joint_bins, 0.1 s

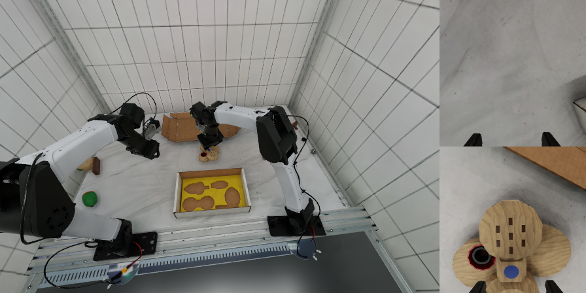R joints 45 124 106 -59 4 12, 372 -11 69, 21 9 -97, 46 -89 2, 45. L joints -12 80 64 -53 5 12, 302 225 135, 32 -15 -94, -43 -90 0, 44. Camera -164 -1 675, 66 -7 -75, -11 -99 0

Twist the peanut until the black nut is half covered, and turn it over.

128 129 127 130 128 128 127 128 128 128 128 128 128 125
